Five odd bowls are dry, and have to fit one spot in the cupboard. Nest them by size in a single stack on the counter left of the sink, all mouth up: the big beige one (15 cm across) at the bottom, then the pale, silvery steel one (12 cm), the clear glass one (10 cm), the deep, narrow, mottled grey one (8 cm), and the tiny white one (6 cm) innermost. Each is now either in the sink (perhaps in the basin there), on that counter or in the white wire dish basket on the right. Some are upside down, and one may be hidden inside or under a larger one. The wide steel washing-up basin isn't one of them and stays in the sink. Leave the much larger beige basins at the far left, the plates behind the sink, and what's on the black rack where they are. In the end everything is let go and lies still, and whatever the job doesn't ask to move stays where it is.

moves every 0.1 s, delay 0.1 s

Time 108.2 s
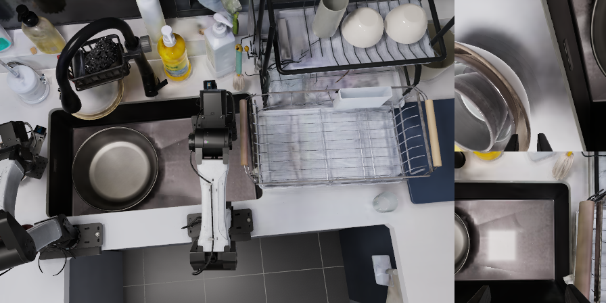C575 R487751333497590544600500508061 L345798318464593510589537473019

L508447485507498506519
L506447484508498507524
L506451484507497507514
L504462485504497505514
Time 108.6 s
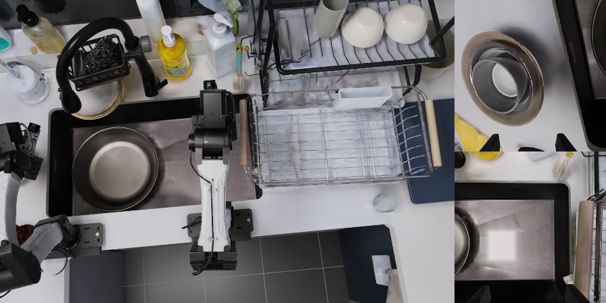C575 R487751333497590544600500508061 L347782316459589519586544476050

L503471486503497504507
L501481489501497503500
L501488491501498503500
L501491494501498502500
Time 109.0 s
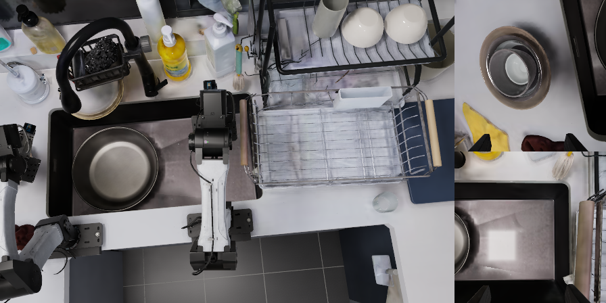C575 R487751333497590544600500508061 L348775314457588521585547478060

L500492496502498502500
L500492497502498502500
L500491498503499502500
L500492498503499502500
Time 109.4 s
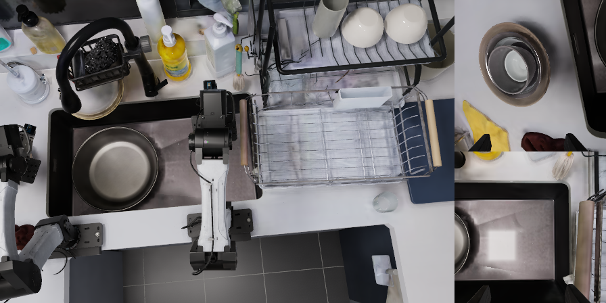C575 R487751333497590544600500508061 L348775313456588520585547478060

L500492498503499502500
L500492498503499502500
L500492498503499502500
L500491498503499502500
L500493498502499502500
L499495499
L499496500
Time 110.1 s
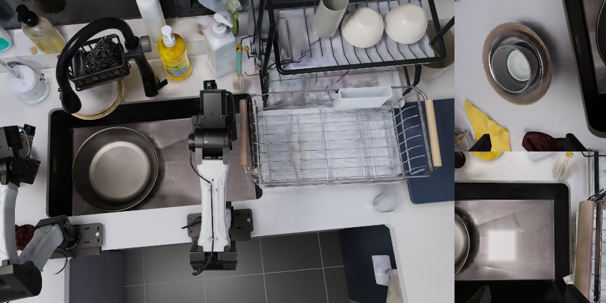C575 R487751333497590544600500508061 L348774313455587521585549479060

L499497500
L500497500
L500497500
L500497500
L499497500
L499497500
L500497500
L500498500
L500498500
L499498500
L499498500
L503495502504501497500
L507492504507503495500
L514488508512507490505
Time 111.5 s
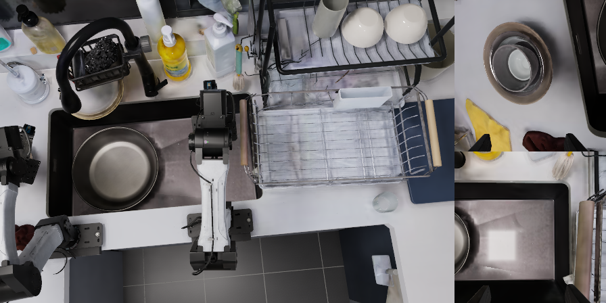C575 R487751333497590544600500508061 L348774313455587522585549480060

L518485512516510486505
L523482516520513482508
L528480521523517480505
L533477524526520478507
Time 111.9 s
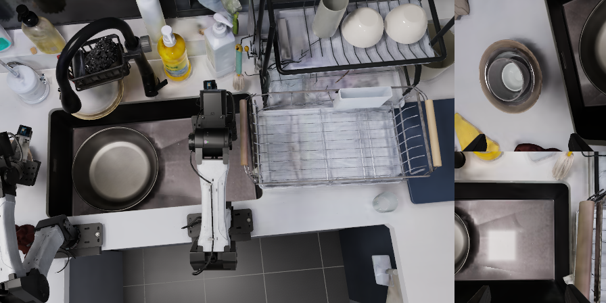C575 R487751333497590544600500508061 L352770314468587536590541482068

L536475526527521478505
L538474527528522477507
L540474527529523477505
L540474526530524477507
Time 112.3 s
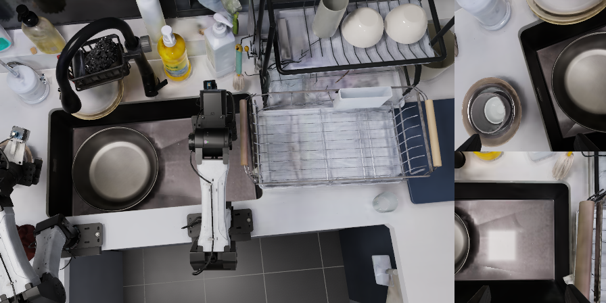C575 R487751333497590544600500508060 L360763318492580560594526479077

L541475525530524476505
L541473524530524477508
L541469524531524477506
L540467523532523477510
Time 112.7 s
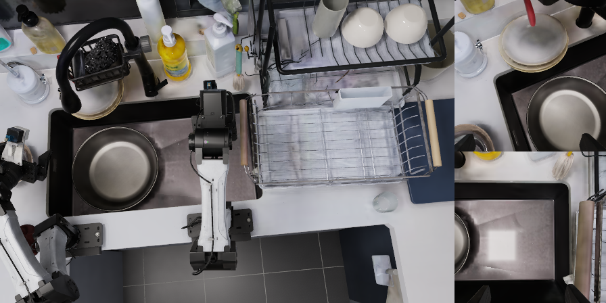C575 R487751333497590544600500508060 L369757324519561577594511467086

L538466522532522477507
L535467521529519479500
L533467520527518482500
L528470519522514487500
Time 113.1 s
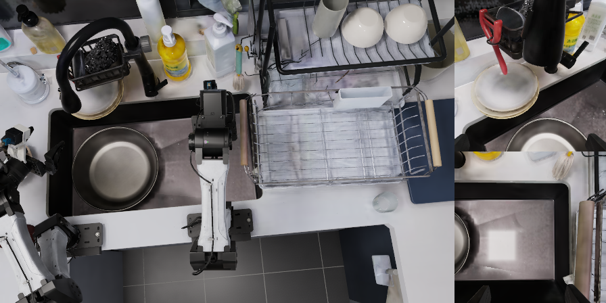C575 R487751333497590544600500508060 L379753330543535584589500455094

L522475518517510492500
L513479512513506496500
L506486508509504498500
L501493504505501499500
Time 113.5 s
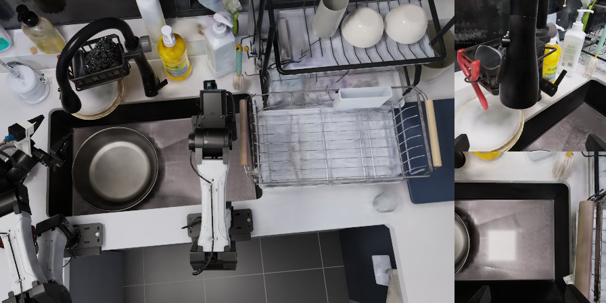C575 R487751333497590544600500508060 L385747334553518583584498446094

L501498502503501499500
hold
hold
hold
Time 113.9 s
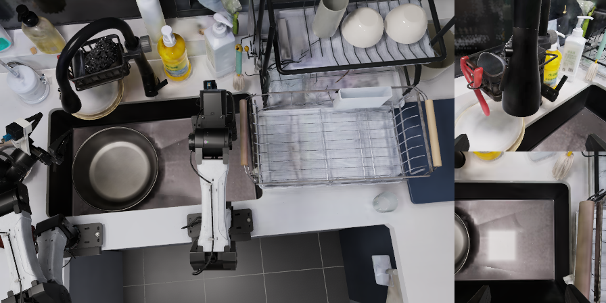C575 R487751333497590544600500508060 L385745335553516583584498446094

hold
hold
hold
hold
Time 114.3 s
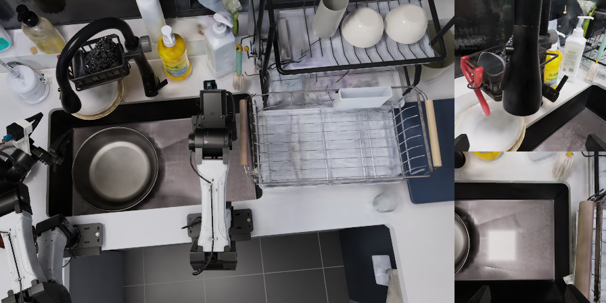C575 R487751333497590544600500508060 L385746335553515583584499446094

hold
hold
hold
hold
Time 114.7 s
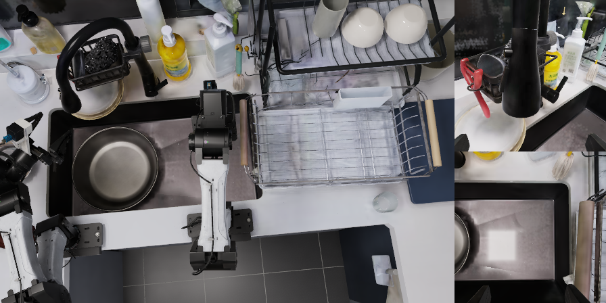C575 R487751333497590544600500508060 L385746335554515583584500446094

hold
hold
L504503506
L507505512
L512508522
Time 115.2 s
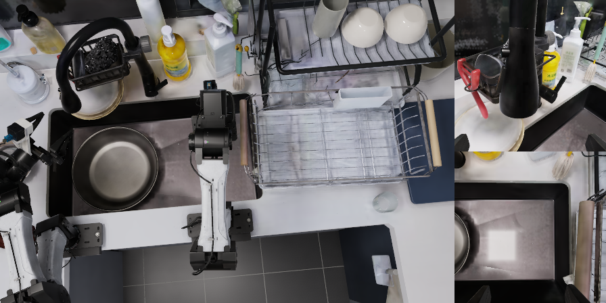C575 R487751333497590544600500508060 L387746335555515582583499444094

L513509529
L512506532502496501500
L508502532504494502500
L505496529505493502500
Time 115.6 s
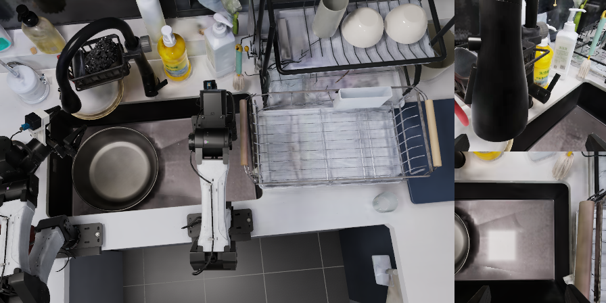C575 R487751333497590544600500508060 L394752342559518578580496440094

L506494525505493501500
L505490515506494501500
L504488507505495501500
L503488501505495501500
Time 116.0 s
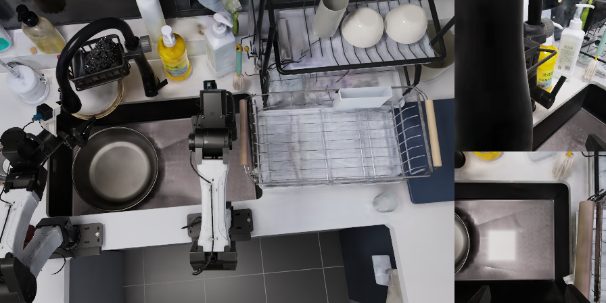C575 R487751333497590544600500508060 L398754348557519580581497442094

L504490497504496501500
L506490494504497500500
L507491493503498500500
L506493493502498500500
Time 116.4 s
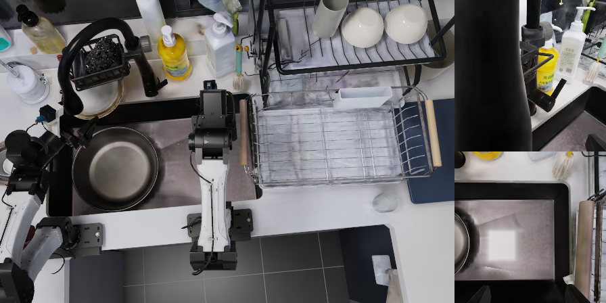C575 R487751333497590544600500508060 L400753347556518581583498444094

L505494494
L504495495
L504496495
L504496495
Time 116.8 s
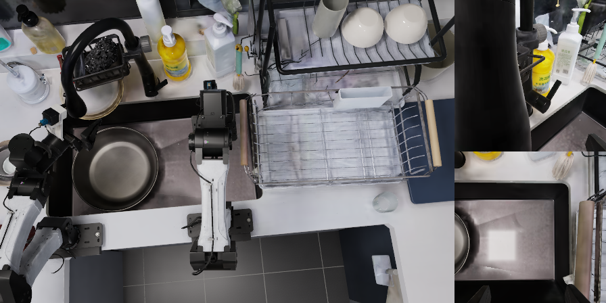C575 R487751333497590544600500508060 L402752345556517581583499444094

L504496495
L502496496
L500496498
L499497499
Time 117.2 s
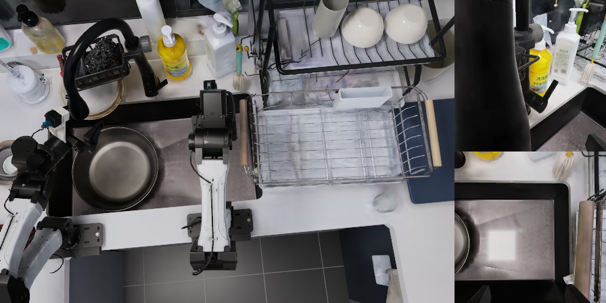C575 R487751333497590544600500508060 L404752344556517581583499444094

L498497499
L498497500
L498497499
L498497500
L499497500
L499497500
L498497500
L498497499
L498497499
L499497499
L499497500
L498497500
L498497499
L498497500
L498497500
L499497499
L499497499
L498497500
L498497500
L499497499
L499497499
L498497500
L493497501
L488496502
L483495499
L479495496
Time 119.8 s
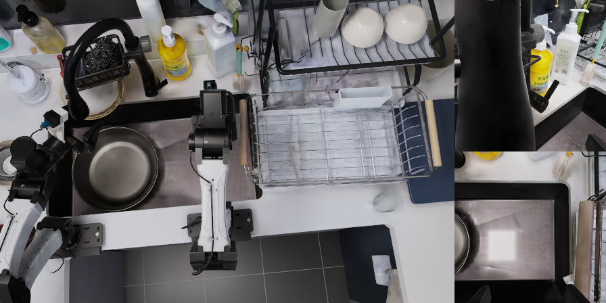C575 R487751333497590544600500508060 L402752344555517582583498445094

L478493486
L478491476
L478491469502502501500
L479494466501503502500
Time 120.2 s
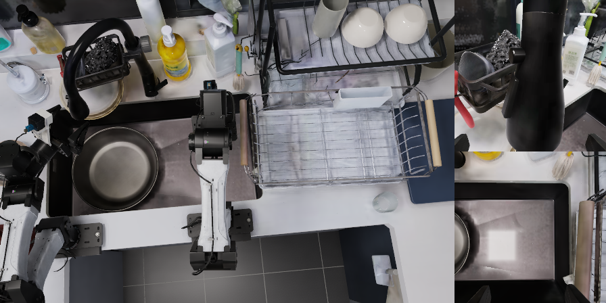C575 R487751333497590544600500508060 L393750341552515584585498448094

L485500470498504501500
L490503475497505501500
L499503484497506500500
L503499489499505501500
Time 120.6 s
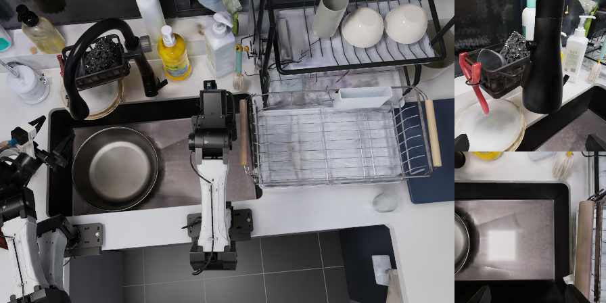C575 R487751333497590544600500508060 L386749333551515585585499448094

L505495493501504501500
L503493496502502502500
L501492497
L500492498
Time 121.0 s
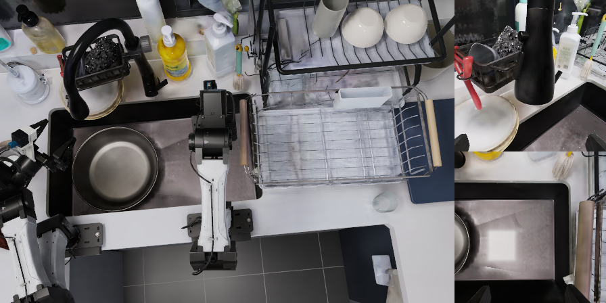C575 R487751333497590544600500508060 L387750332555515582583497445094

L499492498
L499492498502500502500
L499492498502500502500
L499492499502500502500
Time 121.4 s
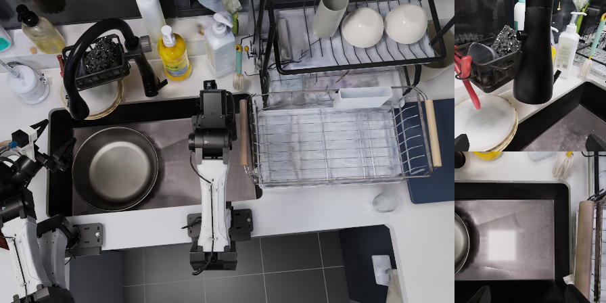C575 R487751333497590544600500508060 L387750331555516582583497444094

L499492499502499502500
L498492499502499502500
L498492499502499502500
L498492499502499502500
L498491499502499502500
L498492499502499502500
L499492499502499502500
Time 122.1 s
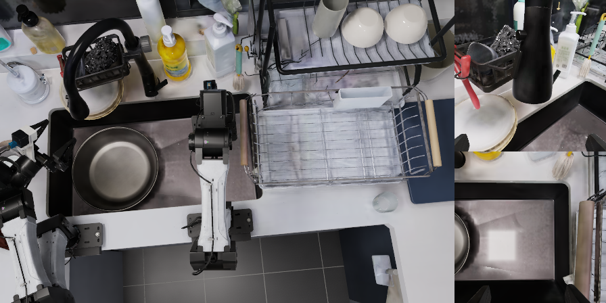C575 R487751333497590544600500508060 L387750331556516582583497444094

L499493499502499502500
L499493499502499502500
L499493500502499502500
L499493500502499502500
L499493500502499502500
L499493500502499502500
L499493500502499502500
L499494500502499502500
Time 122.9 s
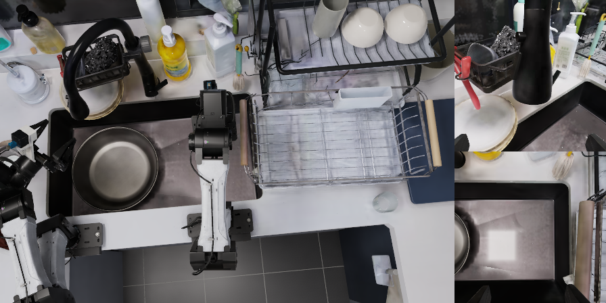C575 R487751333497590544600500508060 L387749331555516582583497444094

L498496500
hold
hold
hold
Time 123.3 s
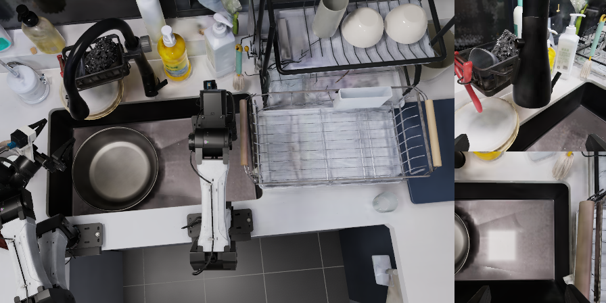C575 R487751333497590544600500508060 L387748331555515582583499444094

hold
hold
hold
hold
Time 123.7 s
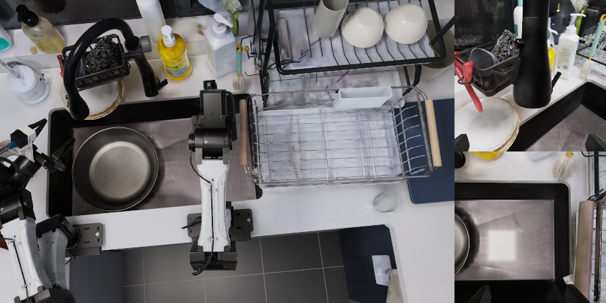C575 R487751333497590544600500508060 L387748331555515582583499444094

hold
hold
hold
hold
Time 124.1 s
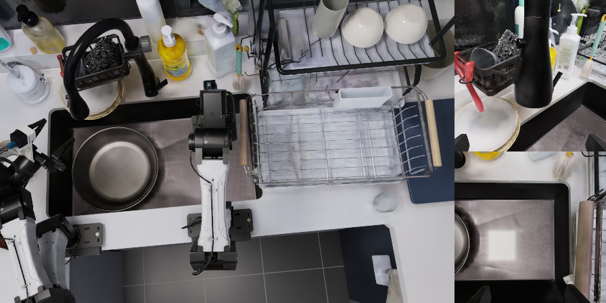C575 R487751333497590544600500508060 L387748331555515582583499445094

hold
hold
hold
hold
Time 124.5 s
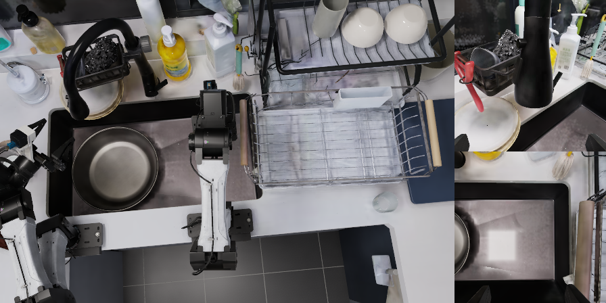C575 R487751333497590544600500508060 L387748331555515582583499445094

done
